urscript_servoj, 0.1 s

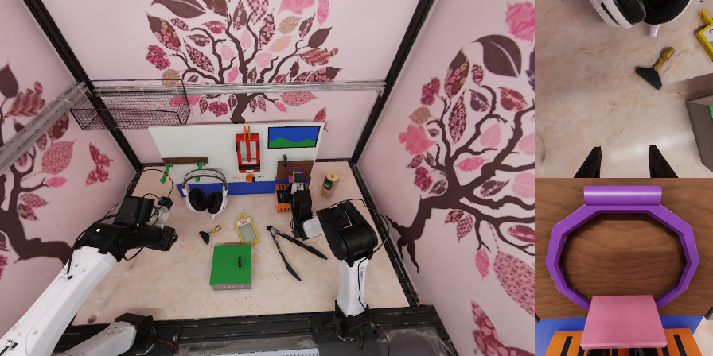R joints 16 116 48 61 17 2, 509 -204 114, 99 -1 -13, -1 -100 0, 20. L joints -11 64 58 -56 2 3, 259 244 172, 45 -12 -88, -26 -97 0, 38. Camera -73 -51 817, 66 -4 -75, -5 -100 1
servoj([0.2873, 2.0284, 0.8365, 1.0671, 0.2942, 0.0420]) # right
rq_move(200) # right
servoj([-0.1930, 1.1151, 1.0134, -0.9852, 0.0425, 0.0486]) # left
rq_move(151) # left

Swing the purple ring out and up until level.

servoj([0.3060, 1.8677, 0.7877, 0.7179, 0.3014, 0.0770]) # right
rq_move(206) # right
rq_move(148) # left
